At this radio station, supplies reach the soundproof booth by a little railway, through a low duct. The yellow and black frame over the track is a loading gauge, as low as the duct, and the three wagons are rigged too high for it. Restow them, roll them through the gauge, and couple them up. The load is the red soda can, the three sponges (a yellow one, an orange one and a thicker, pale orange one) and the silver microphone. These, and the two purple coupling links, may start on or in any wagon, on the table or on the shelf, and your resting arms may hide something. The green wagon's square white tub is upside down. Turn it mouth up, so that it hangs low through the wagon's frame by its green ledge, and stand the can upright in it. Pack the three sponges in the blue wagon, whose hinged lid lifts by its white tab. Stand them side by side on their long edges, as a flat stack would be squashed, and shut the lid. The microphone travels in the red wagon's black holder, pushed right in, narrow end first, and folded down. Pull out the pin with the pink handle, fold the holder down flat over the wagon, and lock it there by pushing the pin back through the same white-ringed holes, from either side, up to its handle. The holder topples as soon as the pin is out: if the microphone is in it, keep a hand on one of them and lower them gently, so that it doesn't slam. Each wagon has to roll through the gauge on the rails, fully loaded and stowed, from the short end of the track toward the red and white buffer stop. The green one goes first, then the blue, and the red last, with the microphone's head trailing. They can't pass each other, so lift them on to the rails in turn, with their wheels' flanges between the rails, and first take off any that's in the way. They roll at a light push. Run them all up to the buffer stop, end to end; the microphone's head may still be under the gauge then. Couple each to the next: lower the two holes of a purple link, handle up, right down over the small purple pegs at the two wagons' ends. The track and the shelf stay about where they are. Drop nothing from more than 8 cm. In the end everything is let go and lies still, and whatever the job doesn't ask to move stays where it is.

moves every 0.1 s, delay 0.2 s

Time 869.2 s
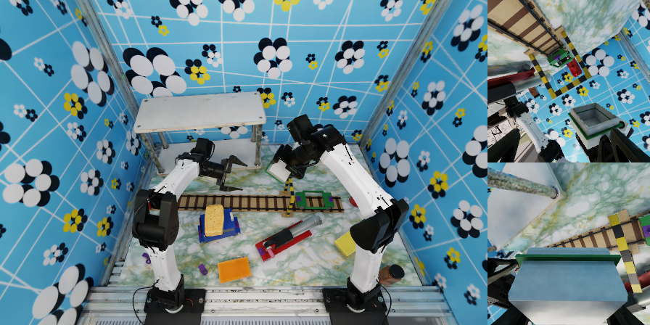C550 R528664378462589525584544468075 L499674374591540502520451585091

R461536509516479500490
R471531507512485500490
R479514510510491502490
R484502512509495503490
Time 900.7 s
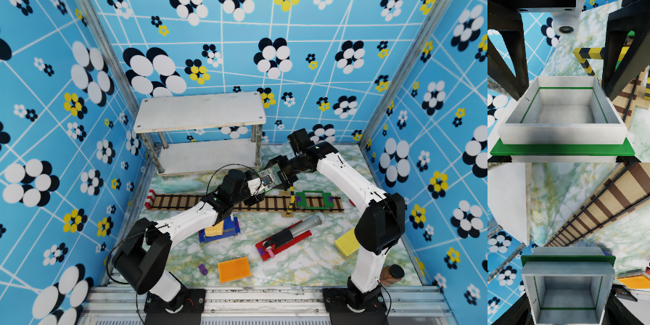C550 R524672377433574510543549424075 L512679372559548565544548424079

hold
L499503499
L499503499
L498507497498501502500
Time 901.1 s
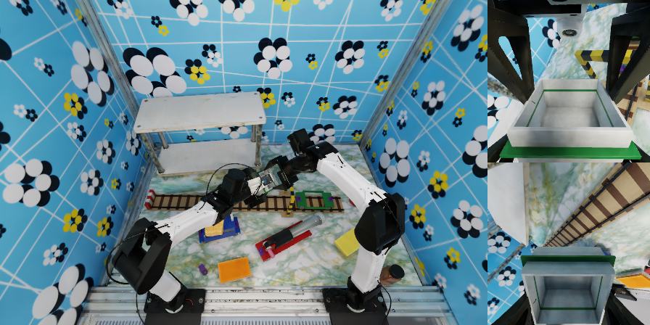C550 R524672376433574509543548424075 L512679373559547565544549425093

L497511495497501503500
R502502498498500499490 L485507486495499503500
R506505494496501497490 L473503476494497503500
R518500485493505493490 L456503467488488503500
R530494478491508489490 L446504463484480502500
R546483473491513486490 L445513460476471501500
R558474471492516484490 L445526455470464501500
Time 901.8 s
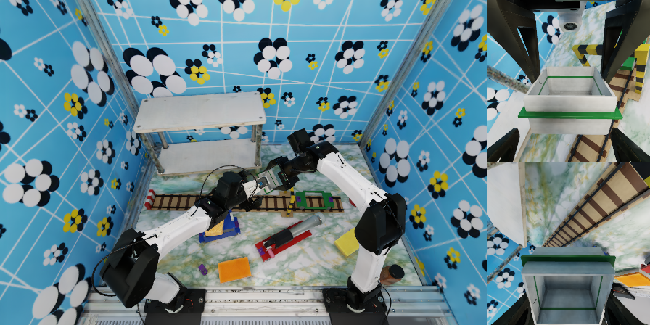C550 R526672374437577508543543421075 L504674365555550567550545426093

R567476477493520482490 L448534449465461501500
R570484482493522481490 L446534446464458501500
R565501488491522481490 L444526448465456501500
R560513493490522481490 L445515450467455500500
